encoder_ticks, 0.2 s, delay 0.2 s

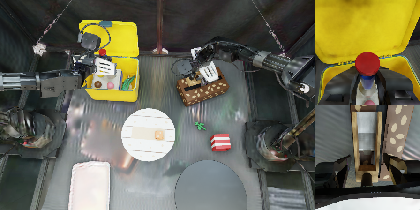R joints -44 10 14 6 62 -71, 263 -172 88, -3 9 -100, -91 -41 -1, 63. L joints 24 -12 41 -114 -47 82, 272 199 186, 79 -17 -59, -19 -98 3, 22. Camera -189 -24 871, 37 2 -93, 6 -100 0
1547,2167,2210,2112,2748,1235,63,2317,1909,2514,746,1509,2978,22

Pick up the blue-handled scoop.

1546,2153,2191,2110,2780,1239,64,2268,1822,2433,636,1459,3155,7
